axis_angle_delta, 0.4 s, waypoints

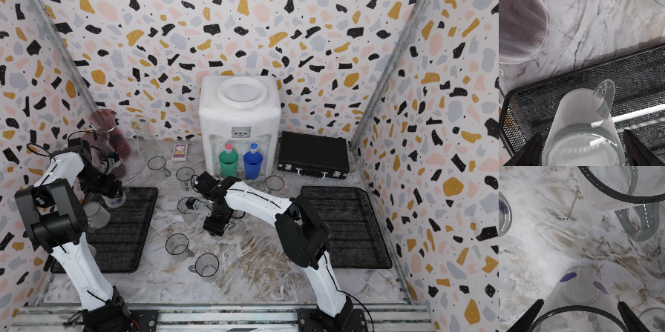R 292 52 61, 7 20 -98, 94 -33 0, 71. L 418 454 68, 23 -7 -97, -25 -97 1, 81. Camera -127 -31 872, 65 -3 -76, -1 -100 4

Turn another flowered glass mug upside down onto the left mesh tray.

right position: -0.3 0.4 8.3; rotation: 0.77 0.14 -0.62 20.5; gripper: 5.3
left position: -1.7 -4.0 9.7; rotation: -0.58 -0.80 0.16 22.3; gripper: 9.8
